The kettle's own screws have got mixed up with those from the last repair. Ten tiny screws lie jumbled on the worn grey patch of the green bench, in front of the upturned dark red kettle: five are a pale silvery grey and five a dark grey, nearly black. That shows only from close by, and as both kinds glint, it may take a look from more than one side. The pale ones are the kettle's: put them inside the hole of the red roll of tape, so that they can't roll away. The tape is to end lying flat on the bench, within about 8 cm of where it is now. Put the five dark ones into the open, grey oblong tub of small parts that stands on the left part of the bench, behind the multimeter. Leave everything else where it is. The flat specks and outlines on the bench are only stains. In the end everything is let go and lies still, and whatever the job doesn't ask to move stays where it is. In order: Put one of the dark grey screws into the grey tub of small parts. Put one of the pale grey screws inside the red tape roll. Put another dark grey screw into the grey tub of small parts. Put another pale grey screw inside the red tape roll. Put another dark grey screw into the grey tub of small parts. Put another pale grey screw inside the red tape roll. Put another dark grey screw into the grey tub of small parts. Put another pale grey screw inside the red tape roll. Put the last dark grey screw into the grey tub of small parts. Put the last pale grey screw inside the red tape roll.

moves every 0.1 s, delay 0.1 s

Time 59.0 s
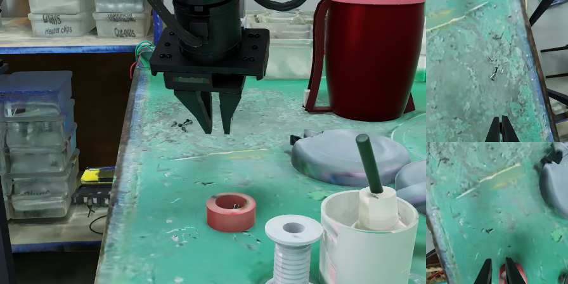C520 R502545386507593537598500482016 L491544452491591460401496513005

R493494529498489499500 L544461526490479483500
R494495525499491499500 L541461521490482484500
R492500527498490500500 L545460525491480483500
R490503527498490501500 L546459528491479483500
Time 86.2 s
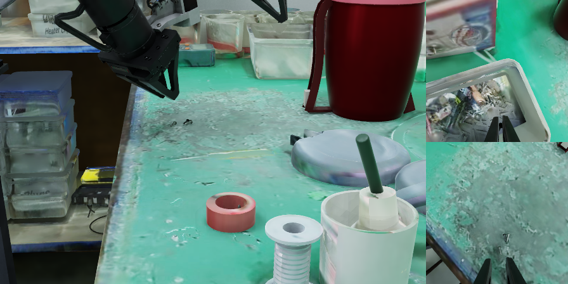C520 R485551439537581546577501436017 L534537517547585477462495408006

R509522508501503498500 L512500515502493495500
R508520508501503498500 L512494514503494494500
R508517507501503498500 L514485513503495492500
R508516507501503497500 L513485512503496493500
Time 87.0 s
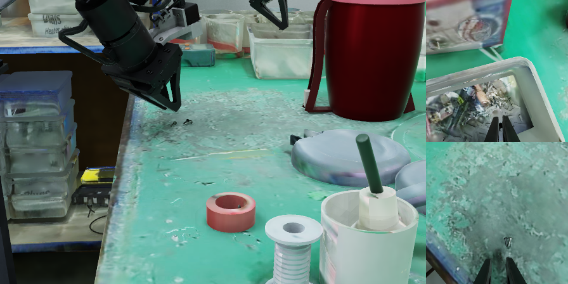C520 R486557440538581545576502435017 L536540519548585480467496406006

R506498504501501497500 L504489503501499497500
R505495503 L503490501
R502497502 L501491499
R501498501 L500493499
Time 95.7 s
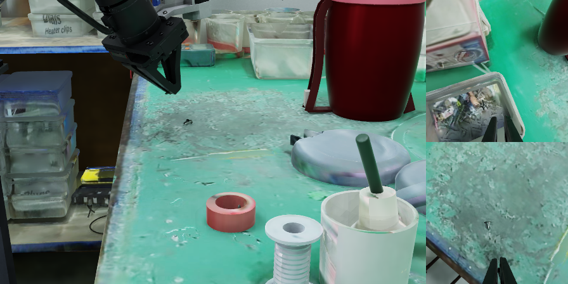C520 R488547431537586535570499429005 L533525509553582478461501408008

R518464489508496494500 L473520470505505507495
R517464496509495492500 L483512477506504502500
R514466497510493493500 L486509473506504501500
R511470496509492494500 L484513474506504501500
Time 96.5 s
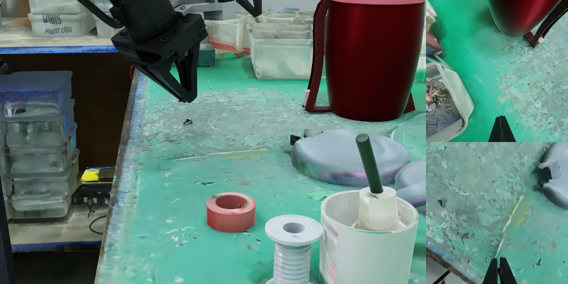C520 R494544410536589528565497424005 L519530488543587475450500413000

R515474491509493494500 L476521475505503504500
R514474496509493493500 L481518479505503503500
R514474495508493493500 L481518478505503503500
R514475495508492493500 L480520477505502503500
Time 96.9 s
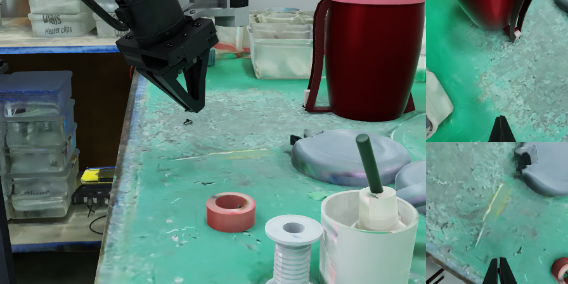C520 R496544399534591525564498423005 L513532478539589475445500416000

R516476489508493493500 L475523474506503504500
R517475495509493492500 L480520478506502504500
R518474495508493492500 L483520477506502504500
R519474495508492492500 L484521476506502504500
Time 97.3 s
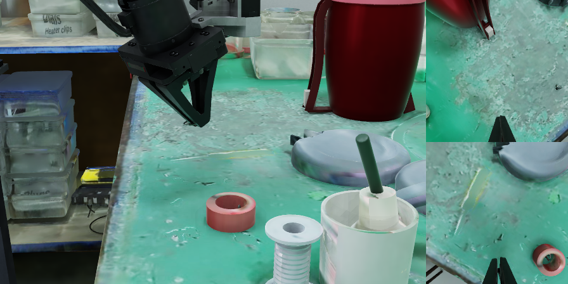C520 R498545389531592523562498422005 L506535468535590474441500420000

R521473490508493492500 L481525472506503505500
R523472496508493490500 L483525478506502506500
R526473496508493489500 L483529477507502506500
R528475496508492489500 L485533477507501507500
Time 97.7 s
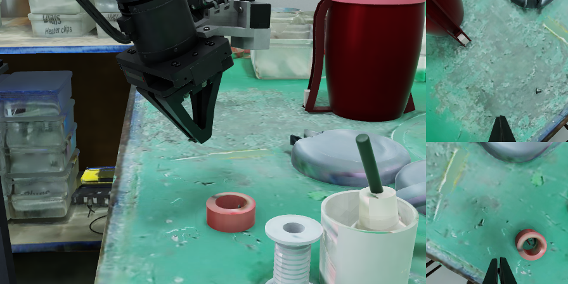C520 R498546379528594520561499421005 L502536457532591473436500423000

R530477490508493490500 L484537472508502509500
R530478494508493490500 L487538478508501509500
R528491501507493490500 L489546482509501509500
R525502508507492491500 L489552491509499510500
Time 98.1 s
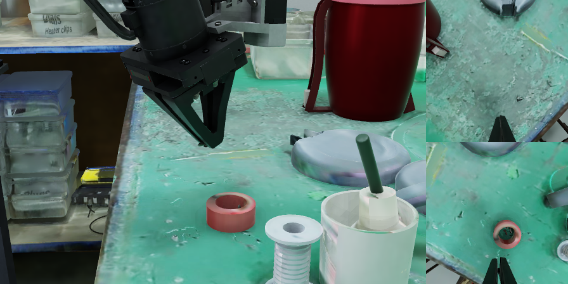C520 R501543369529594519560498420005 L499537446530591472433500426000

R524508510507492492500 L490554494509499510500
R525510510507493492500 L492551496509499508500
R525507512508493491500 L494544496508500507500
R526505516508493490500 L496541499507500505500
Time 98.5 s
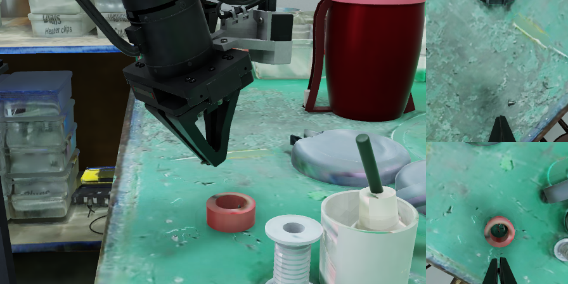C520 R502547366526595518561498421005 L497543442525593475432498426000

R526504518508493489500 L498541502507499505500
R526504519508493489500 L499542504507498504500
R525505519508494489500 L498544505507499504500
R526504519509494489500 L497545504507499505500
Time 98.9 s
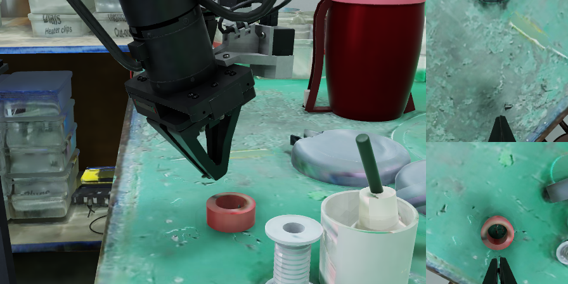C520 R502549365526595518561498421005 L497545440525593475432498427000

R526504519509494489500 L495547505507499505500
R526503519509494489500 L494548506508499506500
R526501519508494489500 L493546507508499506500
R525498519508494489500 L493543508508499506500
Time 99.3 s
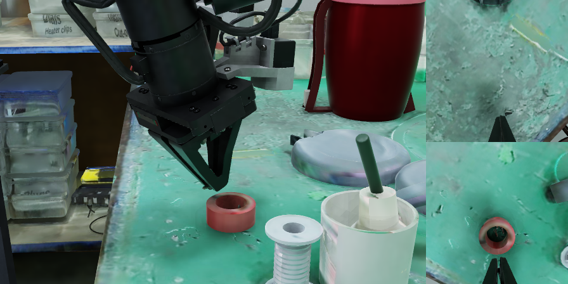C520 R502552365526595518561499421005 L497547439526593474432499426000

R525497519508494489500 L493541509508499506500
R525496519508494489500 L493541509508499506500
R525496519508494489500 L493541509508499506500
R524496519508494489500 L492537508507500506500
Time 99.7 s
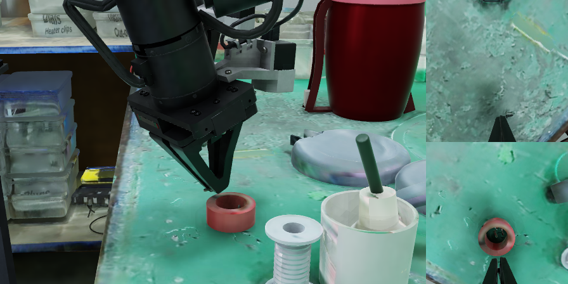C520 R502552365526595519561499421005 L498550439525594476433499426000

R523495518508494490500 L494525506505500504500
R520493515506495490500 L498510503
R517492512505497491500
R514492508503498493500 L502497499
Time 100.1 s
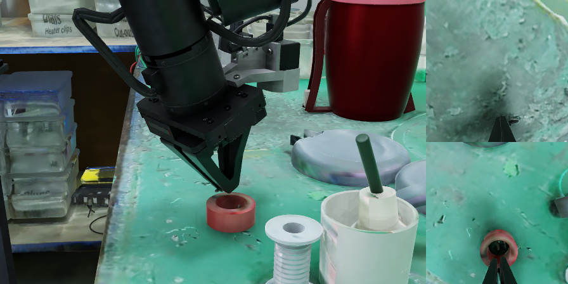C520 R505553368529593525564500423005 L495558441520596481433500426000

R510494504501499495500 L500497499
R505496501 L500498499
R503498500 L500497499
R501498500 L500498500
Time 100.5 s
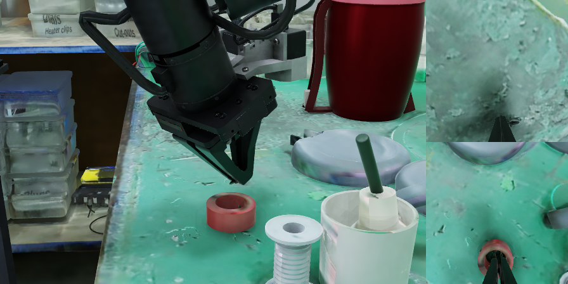C520 R508552369533590527565499424005 L496558441521596481433500426000

L500498500
L500498500
L500498500
L500498500
L500498500
L500498500
L500498500
L500498500
L500498500
hold
L500498500
R499503499500501501500 L499502500500500501500
R498506500500500502500 L498505501
R497507500 L498506501501500502500
R497510501500500503500 L498508501
R496513501500500504500 L498510501
R496513501500500504500 L498511502502500503500
R496514501500500504500 L498513502502500503500
R497514500500500504500 L498514501502500503500
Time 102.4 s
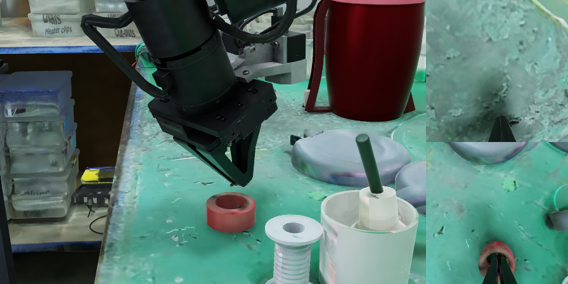C520 R508553369532591527566499424005 L496558441521596481433500426000

R497512500500500504500 L498515501502500503500
R497511500500500504500 L498515501502500503500
R498509500 L498514501502500503500
R498507500 L498513501501500503500
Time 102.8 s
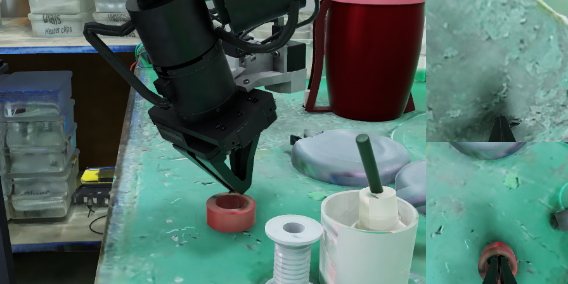C520 R508555370531591527566500424005 L496559441520596482433500426000

R497507500 L498512501501500503500
R497507500 L498511501501500503500
R497506500 L499512501
R497504500 L499510501
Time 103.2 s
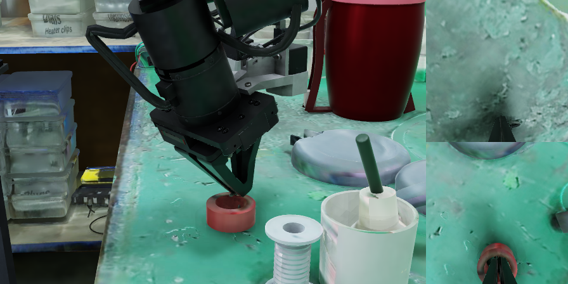C520 R508556370530591527566500424005 L495560441519596482433500426000

R497502500 L500505500
L499502500
L499502501
L498502501
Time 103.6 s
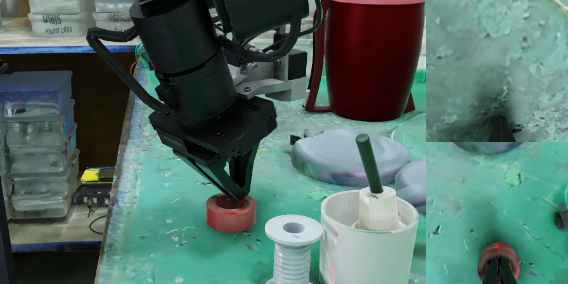C520 R507556369529592527566501424005 L496562441519597482433500426000

L498502501
L498502500
L499502500
L499502500
L499502501
L499502500
L499502500
L499502500
L499502500
L499502500
L499502500
L499502501
R500500500500500500514 L498501500
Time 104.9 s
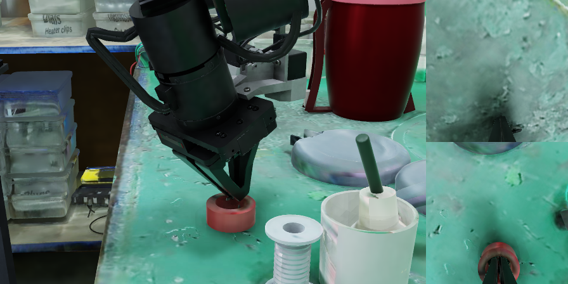C520 R507556369529592527566501424005 L496562441519597483433499426000

R500500501500500500511 L496501499
R500500500500500500506 L494501497
L492501495
L490501493
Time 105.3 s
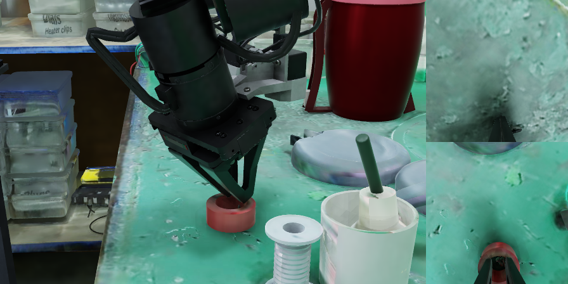C520 R507556369529592527566501424016 L496562441519597483433499426000

L488501492
L488501492
L486501490
L484501488
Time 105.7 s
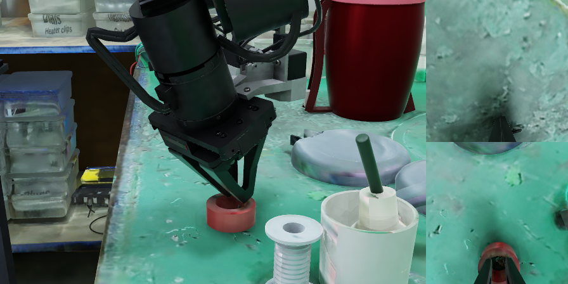C520 R507556369529592527566501424016 L496562441519597484433501426000

L484501488
L483501487
L482501487
L483501489498500502500
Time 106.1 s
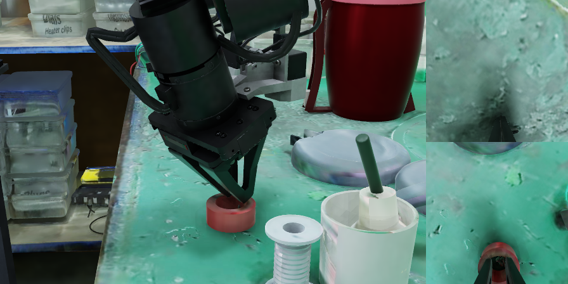C520 R507556369529592527566501424016 L495562440520597485433502426000

L483501490498501503500
L484501490498501503500
L484501491498501503500
L484501491498501503500
L484501491498501503500
L484501491498501503500
L484501491498501503500
L488501495498502503500
L491501498498503503500
L493501500498503503500
L493500500498503503500
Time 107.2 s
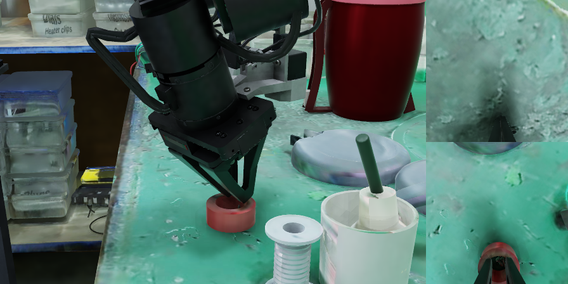C520 R507556369529592527566501424016 L495562440521597485433503426000

L495500502498502503500
L497499503498501503500
L498499504497500503500
L499498505498499502500
